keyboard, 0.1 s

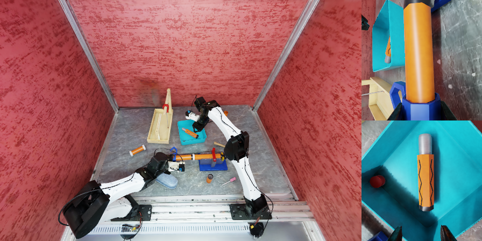R 105 779 576, -23 97 10, 58 5 82, 42. L -49 806 376, 47 58 67, 1 75 -66, 37. Camera 888, 0 77 64, 100 0 0

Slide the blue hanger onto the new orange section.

L> s1 x37
